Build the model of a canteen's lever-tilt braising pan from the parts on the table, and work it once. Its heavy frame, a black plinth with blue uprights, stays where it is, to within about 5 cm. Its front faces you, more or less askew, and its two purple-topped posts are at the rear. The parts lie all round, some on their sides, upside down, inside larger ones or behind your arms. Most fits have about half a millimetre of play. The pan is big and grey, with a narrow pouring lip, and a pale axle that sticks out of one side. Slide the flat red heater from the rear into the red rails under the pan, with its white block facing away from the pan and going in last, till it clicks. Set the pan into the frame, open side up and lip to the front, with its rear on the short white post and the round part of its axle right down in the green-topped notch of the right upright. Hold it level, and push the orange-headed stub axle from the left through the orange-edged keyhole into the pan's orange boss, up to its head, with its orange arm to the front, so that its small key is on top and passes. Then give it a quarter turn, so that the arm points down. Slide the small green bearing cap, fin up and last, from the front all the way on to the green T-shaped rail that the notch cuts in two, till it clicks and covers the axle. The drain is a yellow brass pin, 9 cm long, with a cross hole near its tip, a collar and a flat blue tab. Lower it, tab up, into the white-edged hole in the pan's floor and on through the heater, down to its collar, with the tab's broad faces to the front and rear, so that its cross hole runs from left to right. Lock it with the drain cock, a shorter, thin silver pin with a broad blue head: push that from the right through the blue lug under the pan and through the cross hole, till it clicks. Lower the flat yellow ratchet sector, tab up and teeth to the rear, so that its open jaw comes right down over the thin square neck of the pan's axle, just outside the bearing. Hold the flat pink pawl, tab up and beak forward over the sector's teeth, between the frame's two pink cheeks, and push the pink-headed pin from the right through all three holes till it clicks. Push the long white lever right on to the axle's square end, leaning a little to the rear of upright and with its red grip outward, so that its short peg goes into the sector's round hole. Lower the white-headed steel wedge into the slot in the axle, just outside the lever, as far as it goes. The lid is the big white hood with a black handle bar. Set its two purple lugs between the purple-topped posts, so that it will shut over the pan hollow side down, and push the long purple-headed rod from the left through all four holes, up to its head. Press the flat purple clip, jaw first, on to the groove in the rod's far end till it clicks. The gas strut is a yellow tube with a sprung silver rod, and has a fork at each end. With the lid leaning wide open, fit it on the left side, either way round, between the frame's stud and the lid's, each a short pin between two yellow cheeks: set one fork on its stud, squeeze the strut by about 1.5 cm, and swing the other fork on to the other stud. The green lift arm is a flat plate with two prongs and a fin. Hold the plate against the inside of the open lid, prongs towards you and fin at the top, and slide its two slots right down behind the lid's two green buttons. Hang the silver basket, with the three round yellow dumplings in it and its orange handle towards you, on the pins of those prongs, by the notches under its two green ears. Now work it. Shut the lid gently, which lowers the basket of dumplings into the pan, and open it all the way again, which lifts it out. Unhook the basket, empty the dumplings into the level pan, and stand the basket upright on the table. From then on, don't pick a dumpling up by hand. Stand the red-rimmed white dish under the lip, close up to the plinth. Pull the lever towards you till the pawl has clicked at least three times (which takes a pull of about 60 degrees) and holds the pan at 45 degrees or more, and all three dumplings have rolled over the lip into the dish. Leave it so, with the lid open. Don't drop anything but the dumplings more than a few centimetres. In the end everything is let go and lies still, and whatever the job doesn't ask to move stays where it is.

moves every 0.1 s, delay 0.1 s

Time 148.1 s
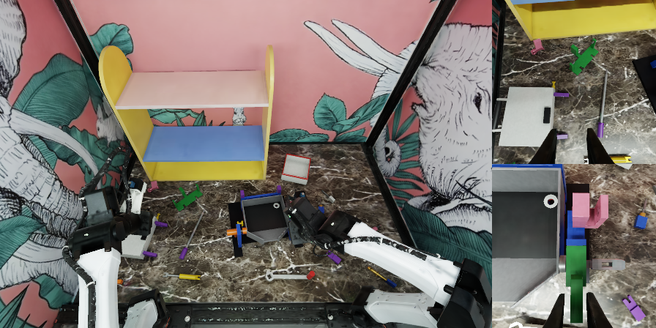C550 R544687339493587549599499516020 L426666340506577564600500491028

R512475484498506501500
R521480492497514503516
R528487498495521504516
R535491502493526505509
R538492503493528506500
